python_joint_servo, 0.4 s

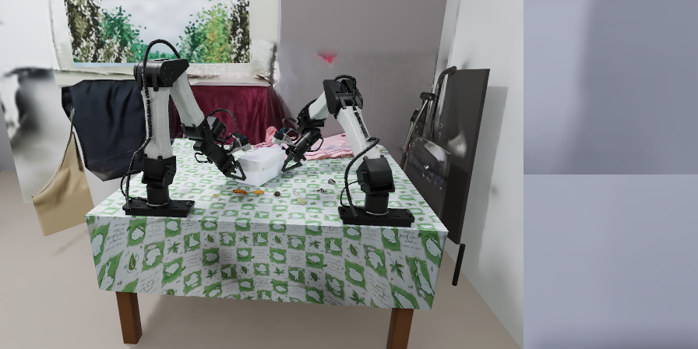R joints 20 140 108 -56 -47 -87, 398 -36 26, -23 69 -69, 95 31 -1, 74. L joints -21 93 32 6 31 35, 277 111 29, 28 -66 -70, -92 -40 1, 73. Camera -919 -71 440, 94 8 -32, 9 -100 0
right.servo_j([0.345, 2.448, 1.887, -0.986, -0.813, -1.525])
right.gripper.move(0.074)
left.servo_j([-0.363, 1.622, 0.557, 0.106, 0.544, 0.619])
left.gripper.move(0.073)

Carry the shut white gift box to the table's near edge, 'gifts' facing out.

right.servo_j([0.357, 2.438, 1.891, -0.998, -0.823, -1.518])
right.gripper.move(0.066)
left.servo_j([-0.370, 1.624, 0.598, 0.136, 0.544, 0.608])
left.gripper.move(0.064)
